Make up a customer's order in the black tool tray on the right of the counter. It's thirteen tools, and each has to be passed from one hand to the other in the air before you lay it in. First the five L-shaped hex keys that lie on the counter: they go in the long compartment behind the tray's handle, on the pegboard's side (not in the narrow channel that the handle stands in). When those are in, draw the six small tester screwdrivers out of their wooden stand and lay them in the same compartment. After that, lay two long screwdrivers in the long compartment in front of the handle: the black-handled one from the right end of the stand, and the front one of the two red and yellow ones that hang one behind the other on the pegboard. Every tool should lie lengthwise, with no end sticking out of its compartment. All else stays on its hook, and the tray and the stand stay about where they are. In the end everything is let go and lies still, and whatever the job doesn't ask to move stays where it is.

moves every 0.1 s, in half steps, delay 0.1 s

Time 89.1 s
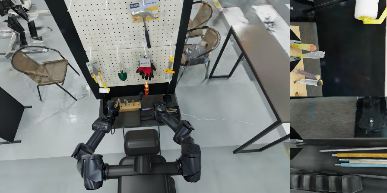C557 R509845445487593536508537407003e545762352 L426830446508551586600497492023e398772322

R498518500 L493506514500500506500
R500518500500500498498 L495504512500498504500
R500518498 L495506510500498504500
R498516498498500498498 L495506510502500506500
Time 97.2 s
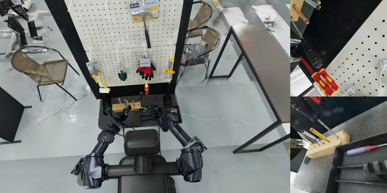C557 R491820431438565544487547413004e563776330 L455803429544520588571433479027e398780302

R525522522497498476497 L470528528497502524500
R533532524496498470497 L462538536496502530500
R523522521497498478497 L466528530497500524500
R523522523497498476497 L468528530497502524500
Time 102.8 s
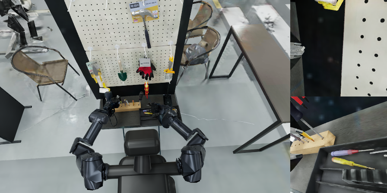C557 R492822435441568544490548413036e566771336 L436810453528544585595474482016e396769326

R477472483504502526500e487532457 L544486463508496462490
R471474478502502530500 L546488461508496462490
R473474480502504528500 L544488463508496462490
R477478483503504524500 L546490461508496462490
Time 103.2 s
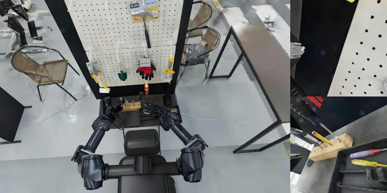C557 R488816432431555547481548415036e565775330 L444806447535531588587453482016e399775318

R477478483503502522500e478524467 L542488463508496462490
R485486487503500516500e476520472 L544488461508496462490
R489492491501500512500 L542488463508496462490
R498502496 L544488463508496466490
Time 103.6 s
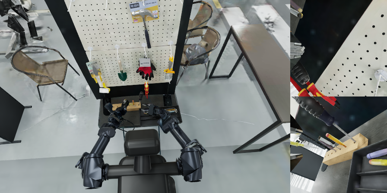C557 R484811429424543549473548416036e562778325 L455803438540513591569431480016e406781308

L538488468506496472490
L528488476505498480490
L521488483503498490490
Re488506493 L519486485
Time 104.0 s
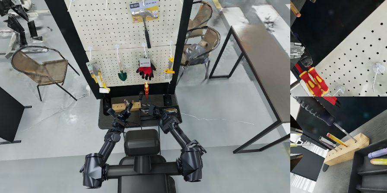C557 R484811429424543549473547416036e562779325 L461801433539505592560423479016e411784303

Re488506493 L519486487502500496490e492498496
L515490489e488498499
L515492491
L512486493
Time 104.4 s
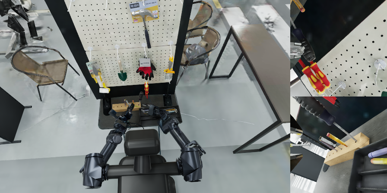C557 R484811429424543549472547416036e561779324 L464800431539504592558422479016e410784302

L510488493502500498490
L510492493
L510494493
L504494496
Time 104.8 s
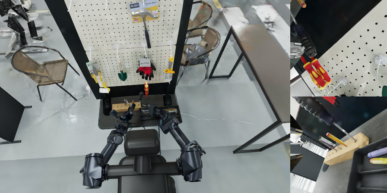C557 R484811429424543549473547416036e560779324 L466798430539503592558421478016e411784301

L502496498e490496503
Le490496505
L500496502
L498496502
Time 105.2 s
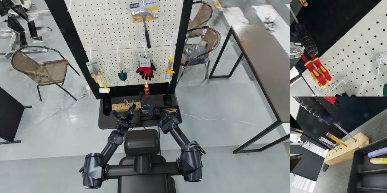C557 R484811429424543549473547416036e560779324 L467798429539503592558421478016e410784301

L498498502
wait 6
R500500500500500500464
R500500500500500500464
R500500500500500500477
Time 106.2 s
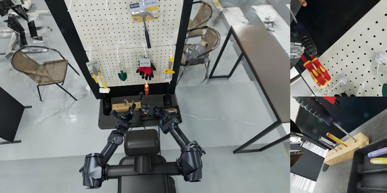C557 R484811429424543549473547416004e560779324 L467798429539502592558421478016e410784302

hold
hold
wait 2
L498498498500500498514
L496498498500500498514
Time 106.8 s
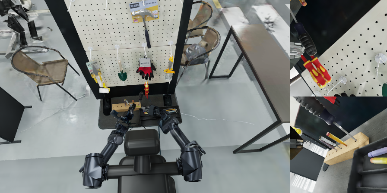C557 R484811429424543549473547416003e560779324 L467797429539502592557421478017e409784301

R506504500498500494498 L485498489498500502511
R512508501499500490498 L473496482498500506500
R520512503497496482498 L467512490497500516500
R530522506496494474498 L464526502495498524500
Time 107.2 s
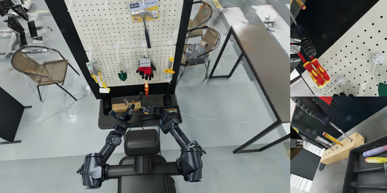C557 R486814429427548548475547415003e561779325 L463798427539505592560423479027e406783300

R533524514498494470498 L467536516492498530493
R531530518496492468498 L472542528492500534493
R531534522496492468498 L474544532492500536495
R530532526496494468498 L472544532492498536500
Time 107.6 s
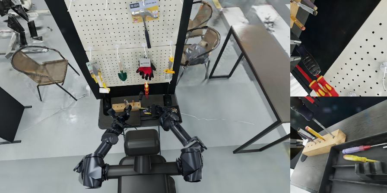C557 R493822432439567543491548413003e563775331 L456807432535520592578439484022e402781305

R531534524496494466498 L474544532492498534500
R529532524496494466498 L474546532492500534500
R529532524496494468498 L472546532490500535500
R526532526496492468498 L472544532490498535500
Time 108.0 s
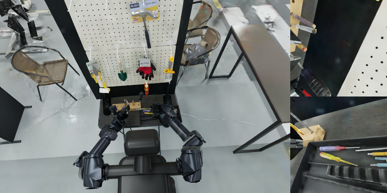C557 R500829436454580539504545411003e561771338 L451816437528533590589457488021e401778311

R528534526494492466498 L474542532492498536500
R526532526494494466498 L476544533492500536500
R522534525496494470498 L478542533492500534500
R517536521497494476498 L482536533492498530500
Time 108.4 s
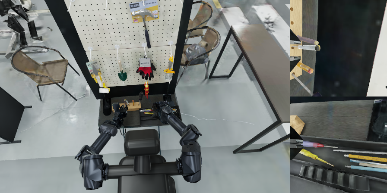C557 R506837440473590533518539410003e556766346 L445826443517545588598481491021e402776320

R511524515499496486498 L493524522495498520500
R504522508498498494498 L497514516497500512500
R502524508 L497516514497500510500
R500524504500500496498 L497514514498500508500
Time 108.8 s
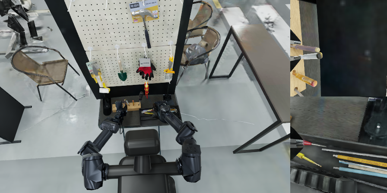C557 R509845443481593532523536409003e549763351 L442832448509550586600495493021e406774326

R500518504 L499510510498500506500
R498514504e489486513 L500508508
R500512504e489484513 L500506508500500506500
R506508506 L500506508
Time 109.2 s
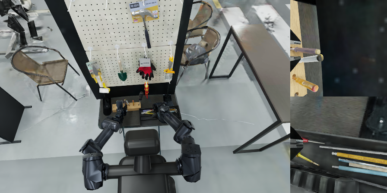C557 R508848443481593532523536409003e546761352 L442834449507551586600498493021e408773328

R502510504 L502506508500500504500
R498512504500498498498 L500506506498500504500
R498506504 L502502504
R498498502
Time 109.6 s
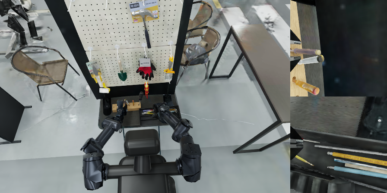C557 R509851444482593532524535410003e543760354 L442835451506552585600500493021e409773330

R498496502
hold
hold
hold
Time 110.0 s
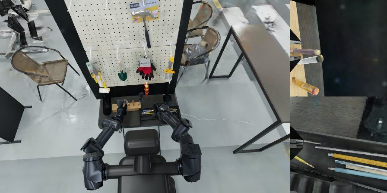C557 R509851444482593532524536410003e543759354 L442835451506552585600501493021e410773331

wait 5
R500498500498502504498 L500502506
R500498500497504510498 L499502512
R504498504499512512498 L503502522
R506500506499516510498 L502502532498500498500
R500502502498514506498 L504502534
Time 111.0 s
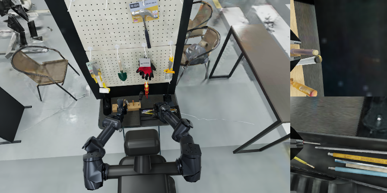C557 R509850445479592532518536408003e543759354 L442836454506553585600501493021e413772333

R498502504500512502498 L502500536
R496502500500506500514 L500500526
R496504498500502500513 L499500516
R496502498500500502510 L500498508502500500478
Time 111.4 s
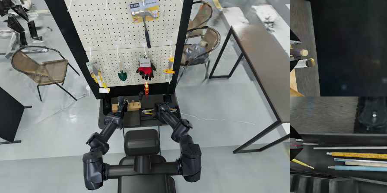C557 R510850445480592533512536407008e543760354 L442837459506553584600500493021e418769339

R496502498 L502498504502500500478
R498502498 L502500502500500500489
R498502498 L500498502500500500489
L500498500500500500489
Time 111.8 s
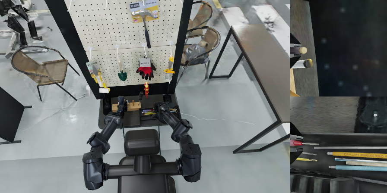C557 R509850445480592533512536407015e543760354 L442837460506553585600500493012e419768340

R498492496
R498482496
R499466490500500502500e553508489 L500486500
R495452486500502504500e563510484 L500474502
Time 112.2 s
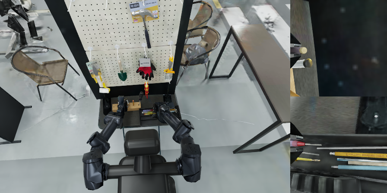C557 R509846444478592533509536407015e548762352 L442836460506553585600501493012e417768340

R487446481503498510500 L502446504
R473448478505500518500 L502426502e448488497
R471454476507502522521 L503420486502500496490e437492484
R463458476506502526521 L502428470
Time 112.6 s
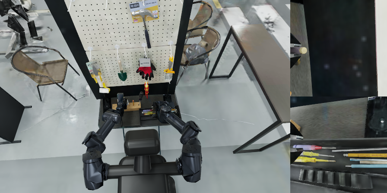C557 R505836442471588536506540408018e558764348 L442825460505553585600499494012e411767338

R463462476506504528514 L509452452503504488490
R463462478506504528500 L515466447505504478490
R461462478506504526500 L517482453506502470490
R461460478506504526500 L522486465506502464490
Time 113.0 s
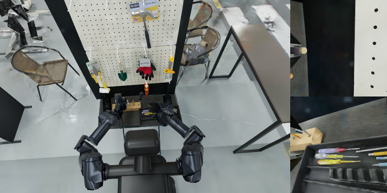C557 R496827437454579542495545411035e563768341 L445815451513549586599489491012e401769330

R459458475506502528500 L522486469506502462490
R463460478506502528500 L522484469506502462490
R463460478506504526500 L522484469506502462490
R463460478506504526500e485530457 L522484469506504462490
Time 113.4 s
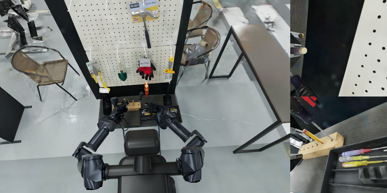C557 R487816433440564548482548414036e564773334 L451810445529537588590459487012e399774320

R461464478504502526500e478530459 L522484469506504462490
R465470478503502524500 L522484469506502462490e517524457
R477478487503502516500 L524484469506502462490e523526459
R485486491503502510500 L524486469504502462490
